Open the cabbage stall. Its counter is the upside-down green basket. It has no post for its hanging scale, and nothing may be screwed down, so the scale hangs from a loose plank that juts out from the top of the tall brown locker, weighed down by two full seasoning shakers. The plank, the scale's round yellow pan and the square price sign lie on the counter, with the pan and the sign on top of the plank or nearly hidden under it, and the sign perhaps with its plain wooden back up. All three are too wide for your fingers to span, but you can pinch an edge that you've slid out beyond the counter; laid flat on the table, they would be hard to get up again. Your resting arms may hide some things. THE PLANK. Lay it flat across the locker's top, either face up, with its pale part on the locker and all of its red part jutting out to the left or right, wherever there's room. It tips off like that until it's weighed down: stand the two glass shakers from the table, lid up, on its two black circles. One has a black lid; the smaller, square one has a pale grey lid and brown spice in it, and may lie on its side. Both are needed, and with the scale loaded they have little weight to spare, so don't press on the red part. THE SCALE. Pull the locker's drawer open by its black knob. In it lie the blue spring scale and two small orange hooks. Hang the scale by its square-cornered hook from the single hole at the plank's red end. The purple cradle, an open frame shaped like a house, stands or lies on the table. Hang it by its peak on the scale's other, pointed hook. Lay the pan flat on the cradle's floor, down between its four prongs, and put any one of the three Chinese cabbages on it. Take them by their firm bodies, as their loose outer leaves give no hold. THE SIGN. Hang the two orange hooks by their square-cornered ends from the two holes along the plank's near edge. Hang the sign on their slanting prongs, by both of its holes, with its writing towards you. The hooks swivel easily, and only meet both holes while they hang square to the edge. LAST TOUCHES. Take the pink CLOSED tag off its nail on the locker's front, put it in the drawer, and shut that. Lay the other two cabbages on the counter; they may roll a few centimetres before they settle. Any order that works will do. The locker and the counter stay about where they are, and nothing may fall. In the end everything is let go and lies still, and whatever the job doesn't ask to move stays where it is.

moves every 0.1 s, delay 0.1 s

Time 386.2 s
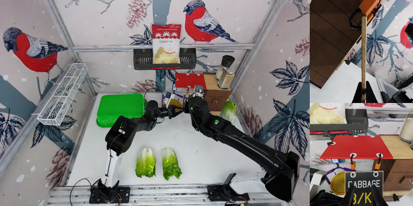C549 R548638378511525596599499488028 L539666381599492508502439420004

L500502500
L500502500
hold
hold
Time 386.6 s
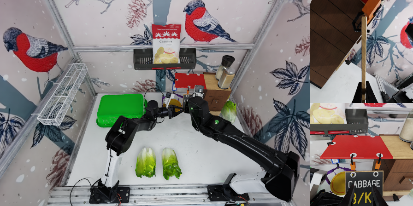C549 R548638378511525596599499488028 L539666381599492509502439421004

hold
hold
hold
hold
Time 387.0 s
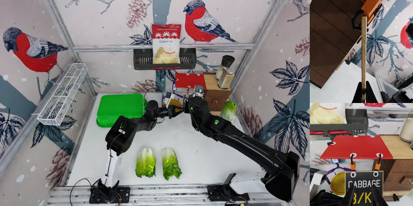C549 R548638378511525596599499488028 L539666381599492509502439421004

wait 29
L500501501
L501501502
L501502502
L501502503
L501502503
L501502504
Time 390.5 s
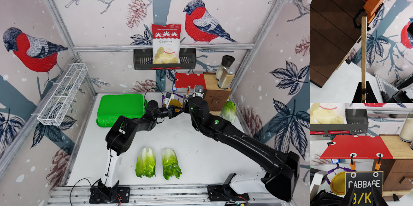C549 R548638378511525596599499488028 L539667381599492509502439421004

L501502504
L501502504
L501502503
L501502503
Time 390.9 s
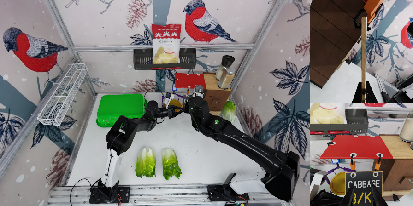C549 R548638378511525596599499488028 L539667381599492509502439420004

L501502503
L501501502
hold
hold
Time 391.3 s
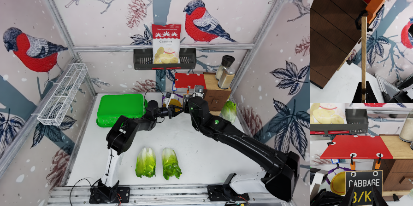C549 R548638378511525596599499488028 L539667382599491509502440420004

hold
R513504495499499500540 L500501500500500501540
R527508489498498500540 L500501500500500501540
R534509486498497500540 L500500500500500500540
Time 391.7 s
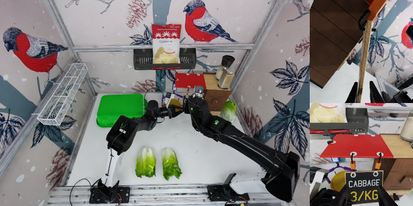C549 R549641377510527596599497490067 L539668382599493509503438422042

R540503484499498501526 L500497499502500499540
R538502484499497501516 L500496499503500499540
R534507484498497500500 L500496499503500499523
R535511485498497499500 L500496499503500499506
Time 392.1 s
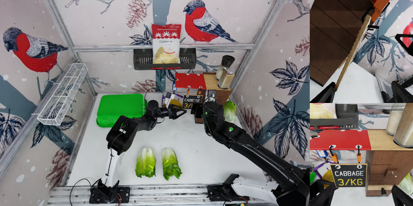C549 R564642372510528596599500489092 L539668382599493509503437422090

R535512486499497500500 L500497499
R532511488 L500497500
R529515491500498501500 L500499501
R527520495500499501500 L500501503
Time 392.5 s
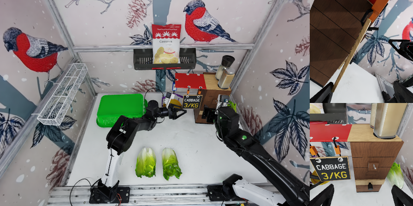C549 R576646368511528595599500489092 L539668382599493509503439421091

R526523497500499502500 L501502504
R525523499501499502500 L500503505
R523520500503499502500 L500502505
R523520501504499502500 L500501504
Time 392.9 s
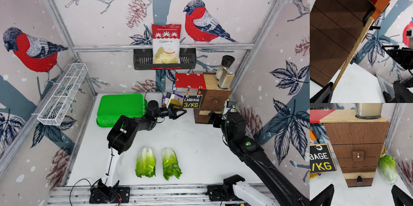C549 R587657366514532594599501485092 L539669383599492509503439421091

R524520502505500502500 L497500502
R526518502506500502500 L495499500501501500500
R526515503506500501500 L493499498
R527513506508501500500 L489499495
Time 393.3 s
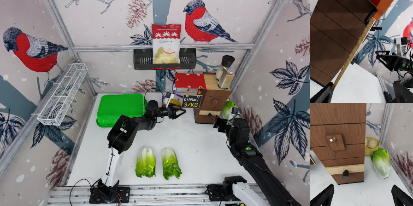C549 R598669365519534592598502479092 L538669384599492509503440420091

R527511509509502500500 L486500492
R526511511509502500500 L484500489
R524511518509502499500 L483494486
R522512523509501499500 L483486484
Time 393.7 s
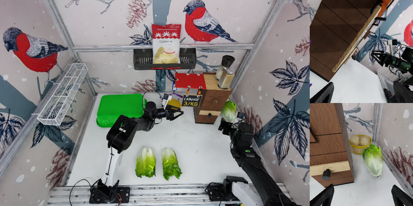C549 R608678367524533591596503473092 L534674383599494510504438422091

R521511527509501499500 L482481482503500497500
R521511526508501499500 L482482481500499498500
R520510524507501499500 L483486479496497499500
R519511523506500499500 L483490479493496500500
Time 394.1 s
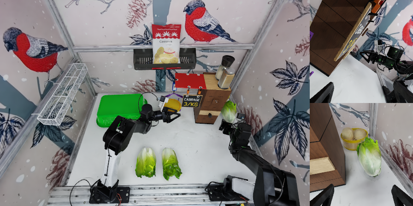C549 R614690374526536590595504471092 L529673378599495510505437422091

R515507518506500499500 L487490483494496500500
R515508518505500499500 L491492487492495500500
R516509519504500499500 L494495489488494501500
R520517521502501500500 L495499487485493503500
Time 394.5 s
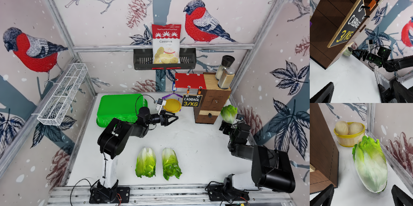C549 R619700377527539588595505469092 L526673374599496514508432427091

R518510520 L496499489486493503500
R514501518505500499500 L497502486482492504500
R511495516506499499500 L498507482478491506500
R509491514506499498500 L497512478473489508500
